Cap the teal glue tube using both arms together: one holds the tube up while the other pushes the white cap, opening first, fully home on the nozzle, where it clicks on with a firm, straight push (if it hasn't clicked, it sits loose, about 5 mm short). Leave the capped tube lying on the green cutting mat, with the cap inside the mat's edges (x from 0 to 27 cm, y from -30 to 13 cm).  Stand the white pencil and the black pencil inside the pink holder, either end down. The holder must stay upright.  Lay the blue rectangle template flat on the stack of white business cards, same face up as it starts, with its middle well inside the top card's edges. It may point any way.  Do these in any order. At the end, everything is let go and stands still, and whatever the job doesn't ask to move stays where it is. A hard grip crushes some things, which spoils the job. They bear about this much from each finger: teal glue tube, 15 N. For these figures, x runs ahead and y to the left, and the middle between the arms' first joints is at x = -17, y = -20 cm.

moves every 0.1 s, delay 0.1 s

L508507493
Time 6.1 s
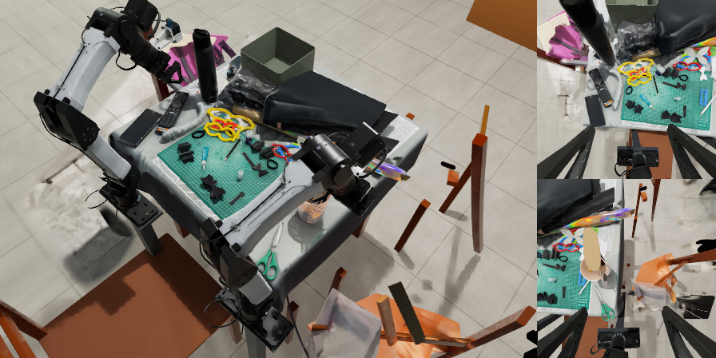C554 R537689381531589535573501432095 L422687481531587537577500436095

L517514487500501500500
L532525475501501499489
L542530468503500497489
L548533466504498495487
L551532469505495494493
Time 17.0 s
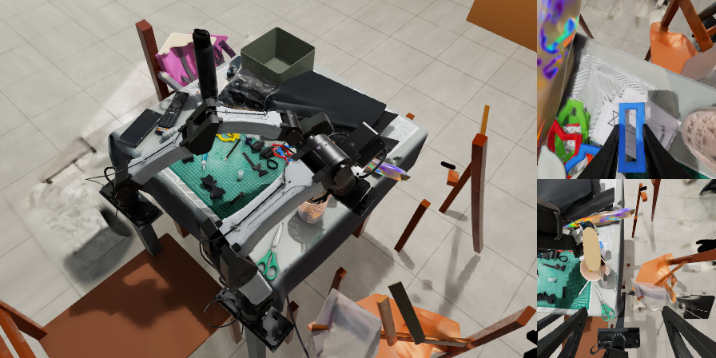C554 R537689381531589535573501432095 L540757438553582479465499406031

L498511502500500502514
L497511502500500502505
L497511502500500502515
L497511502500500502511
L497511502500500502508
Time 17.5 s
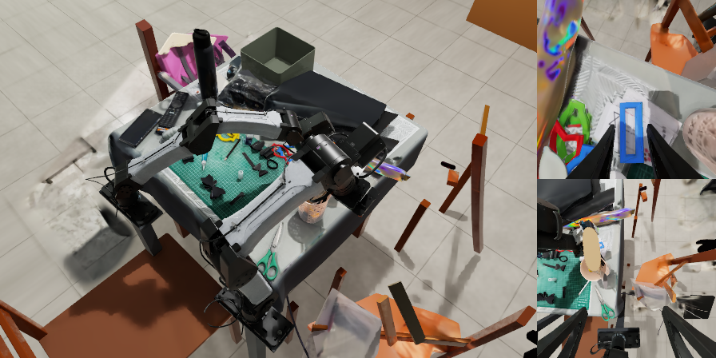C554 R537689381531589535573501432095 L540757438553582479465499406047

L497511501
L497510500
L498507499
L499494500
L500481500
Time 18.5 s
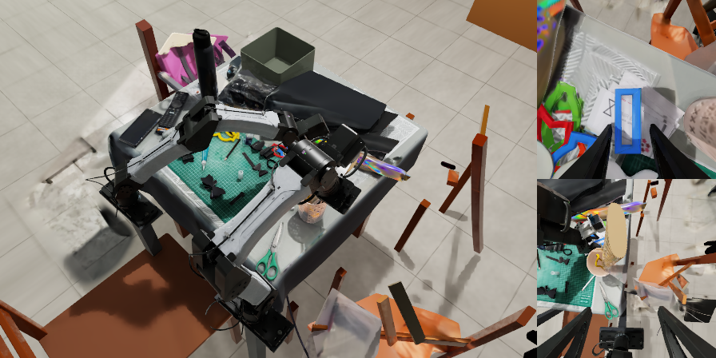C554 R523697387527588538580502440078 L528760440545587480474492404051

R451528538511502492488 L434463534495461505500
R458529544511505492482 L435463536496458504495
R462529548512507493488 L435465536496457504500
R465527553513509493484 L433469535496457506495
R465528556514509493490 L429473534496457507500
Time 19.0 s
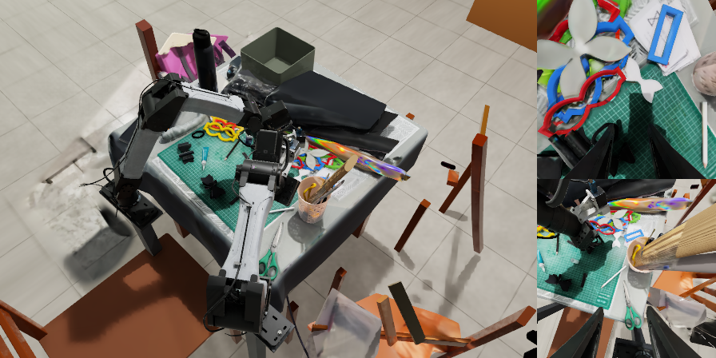C554 R497712402527584546587499450051 L498754452539592494522484404044

R464528559514508494485 L425476533495457509500
R465528560515507494490 L420479530495457511500
R465526563515506495489 L417481528494458512495
R464527565515505495494 L415483527494458513495
R463527566515504495495 L412484525493459513500
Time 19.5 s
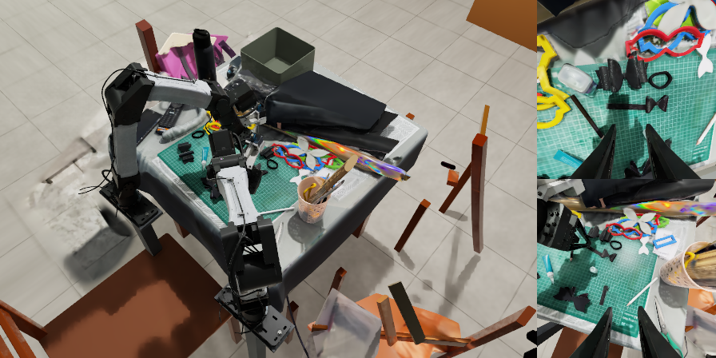C554 R480727421532580552587497451032 L472749465529596503565482426039

R462525568515503496500 L411485524493459514500
R462519572516502497500 L410485521493460515500
R461516575517501497500 L411486519492461515500
R464516570516501497500 L415487515492463515500
R467517564514501497500 L419488512492466515500
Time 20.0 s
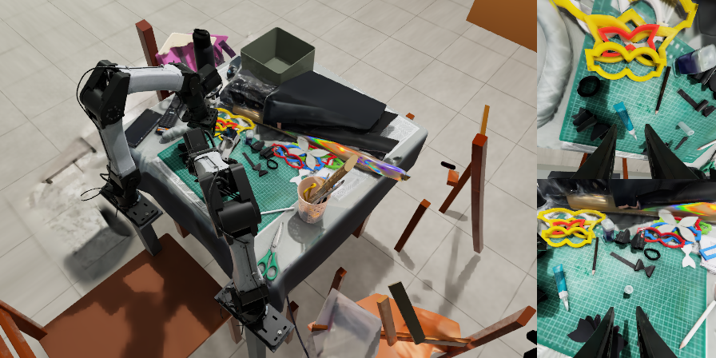C554 R464745444534574558588496453029 L440746479514599504595488470038

R476510550511501497500 L437488504494474513500
R484504538509501497500 L452487501496481510500
R493496523507502498500 L472486498498489507500
R498494514506502498500 L485486497500494505500
R500495508504502497500 L492486497501497504500
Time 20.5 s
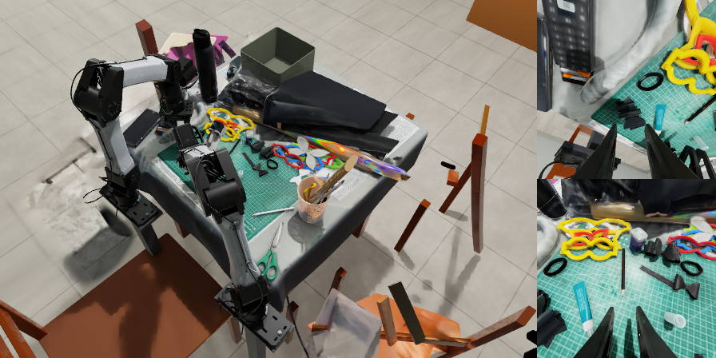C554 R455751459534569564589499454029 L421746483503600498600497499038

R501496506503502497500 L493487498502497503500
R501497505503501497500 L493487498502497503500
R501498505502501497500 L493487498502498503500
R501498504502501498500 L494488498502498503500
R500499503 L496491499
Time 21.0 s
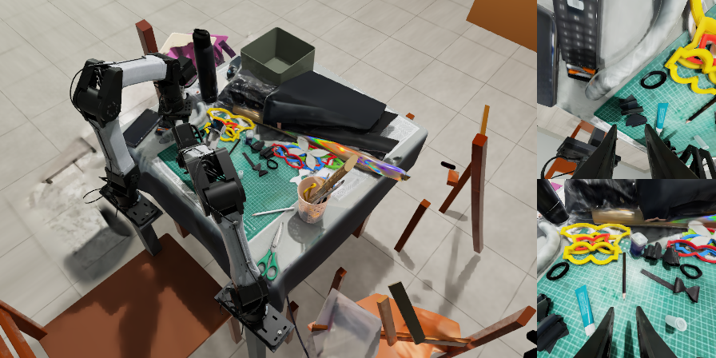C554 R455750460535566566588499453029 L420744483501600499600499501038

L498496499
hold
hold
hold
hold
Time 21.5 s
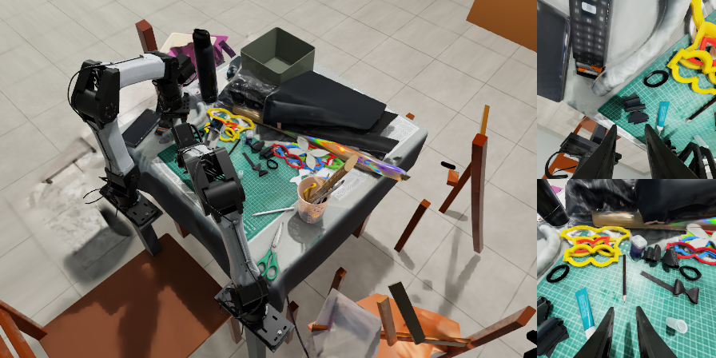C554 R455749461537565566588498453029 L418743483499600500600501502038

R503508505
R505516510
R508527515
R511533518500500502500
R511528516
R508520513502500503500
